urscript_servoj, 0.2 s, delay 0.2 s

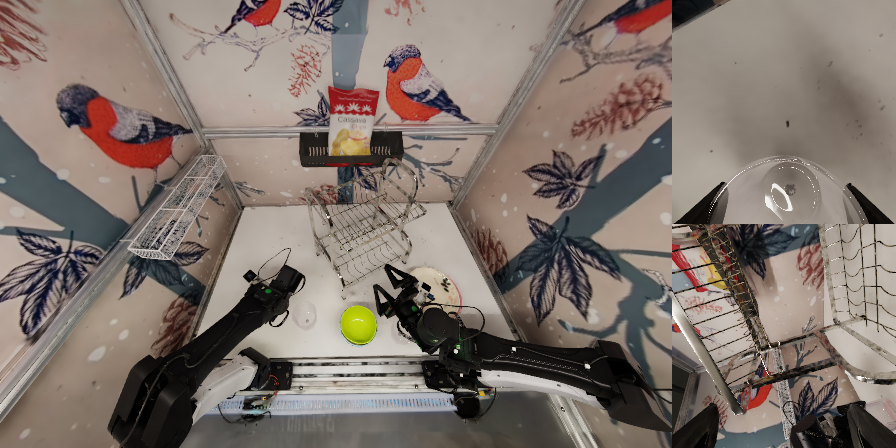R joints 70 50 21 26 43 109, 208 -71 242, 89 45 -7, -19 23 -95, 90. L joints -27 64 35 -47 -34 -74, 220 299 87, 42 42 -80, 76 -64 6, 79. Camera -48 62 797, 64 0 -77, -1 -100 -1
servoj([1.2289, 0.8791, 0.3617, 0.4497, 0.7581, 1.9009]) # right
rq_move(2) # right
servoj([-0.4799, 1.1193, 0.6146, -0.8255, -0.5994, -1.2888]) # left
rq_move(33) # left

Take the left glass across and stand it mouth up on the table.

rq_move(1) # right
servoj([-0.4671, 1.1417, 0.5740, -0.8194, -0.6303, -1.2705]) # left
rq_move(149) # left
